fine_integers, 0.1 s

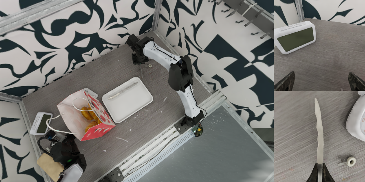R 514 -269 51, 21 -12 -97, -42 -91 2, 8. L 380 357 68, 90 19 -40, 22 -98 3, 92. Camera 149 -1 750, 26 -18 -95, -56 -83 0
51423,-26872,5089,29782,-6584,3596,777,38048,35717,6762,-25283,-3048,-16680,9200

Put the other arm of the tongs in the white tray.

51547,-26945,6427,29882,-6383,3799,222,38050,35717,6767,-25280,-3045,-16681,9200
